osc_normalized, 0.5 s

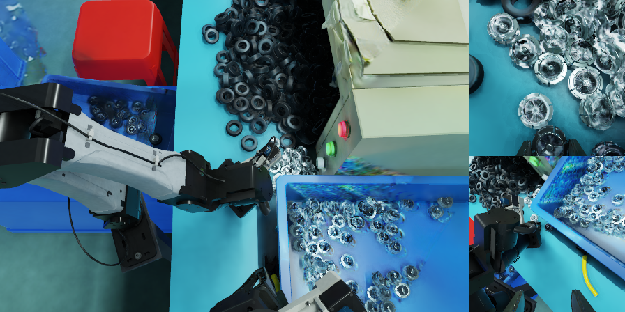R 189 -6 270, 45 53 -72, 28 -85 -45, 39. L 265 200 20, 54 19 -82, 32 -95 -1, 30. Camera 142 -8 744, 14 36 -92, 93 -37 0

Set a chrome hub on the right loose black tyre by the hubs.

[0.000, 0.000, 0.000, 0.000, 0.000, 0.000, 0.14, 0.000, 0.001, -0.001, -0.010, -0.005, -0.002, 0.72]
